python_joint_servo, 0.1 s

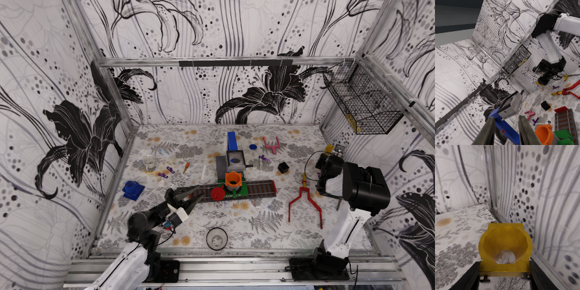R joints -17 115 42 57 14 3, 457 -486 90, 83 -50 -26, -51 -86 0, 53. L joints -18 41 5 62 45 26, 175 121 298, 38 -87 30, -53 -47 -70, 27. Camera -129 58 897, 64 0 -77, -1 -100 -1
right.servo_j([-0.289, 2.013, 0.735, 1.002, 0.241, 0.052])
right.gripper.move(0.053)
left.servo_j([-0.308, 0.710, 0.090, 1.087, 0.784, 0.453])
left.gripper.move(0.027)

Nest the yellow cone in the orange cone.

right.servo_j([-0.287, 1.956, 0.693, 0.979, 0.202, 0.049])
right.gripper.move(0.013)
left.servo_j([-0.305, 0.723, 0.110, 1.034, 0.814, 0.482])
left.gripper.move(0.028)
